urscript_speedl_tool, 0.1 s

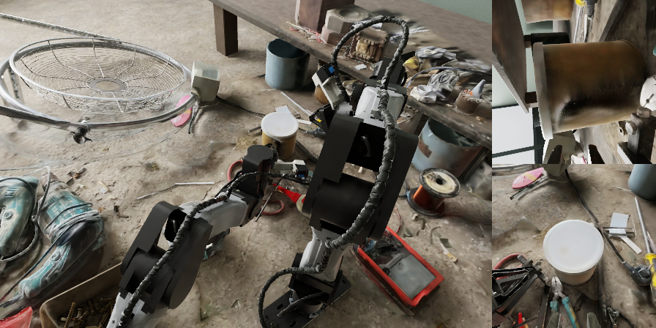R 170 489 591, -46 59 66, 82 0 57, 20. L 63 618 607, 27 23 94, -7 97 -22, 20. Camera 702, 0 74 67, 100 0 0

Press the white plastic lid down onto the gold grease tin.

speedl(in_tool([0.000, 0.000, 0.000, 0.00, 0.00, 0.00]), a=5) # right
rq_move(201) # right
speedl(in_tool([-0.036, -0.074, -0.133, 0.01, -0.01, 0.02]), a=5) # left
rq_move(199) # left
